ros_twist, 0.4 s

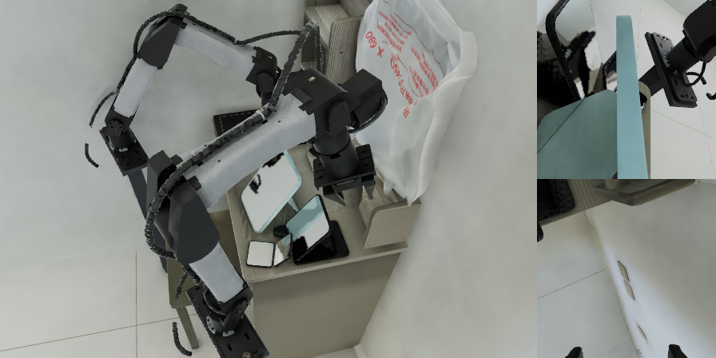R 275 -339 266, 32 -25 -91, 76 -51 41, 47. L 277 -75 143, -45 -80 -40, -82 19 54, 9. Camera -105 -642 832, 36 56 -75, 84 -54 0

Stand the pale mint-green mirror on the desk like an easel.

right_twist: {linear: {x: 0.000, y: 0.000, z: 0.000}, angular: {x: 0.00, y: 0.00, z: 0.00}}
right_gripper: {position: 0.047}
left_twist: {linear: {x: -0.001, y: -0.001, z: -0.001}, angular: {x: -0.01, y: 0.00, z: 0.01}}
left_gripper: {position: 0.000}
